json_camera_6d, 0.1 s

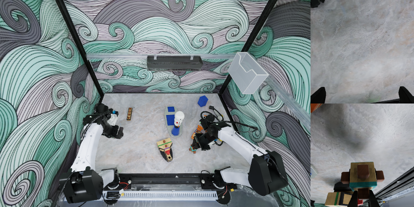R 247 279 802, -40 64 65, 20 76 -62, 13. L -250 183 766, 4 45 89, 99 13 -11, 98. Camera 869, 0 -66 -75
{"right": {"position": [0.247, 0.279, 0.802], "rotation": [0.895, 0.123, 0.429, 0.196, 0.756, -0.625], "gripper": 0.013}, "left": {"position": [-0.250, 0.183, 0.766], "rotation": [0.164, -0.884, 0.437, 0.986, 0.128, -0.111], "gripper": 0.098}}

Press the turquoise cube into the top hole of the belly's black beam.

{"right": {"position": [0.238, 0.275, 0.792], "rotation": [0.899, -0.100, 0.426, 0.346, 0.760, -0.551], "gripper": 0.000}, "left": {"position": [-0.250, 0.183, 0.766], "rotation": [0.164, -0.884, 0.437, 0.985, 0.128, -0.111], "gripper": 0.098}}
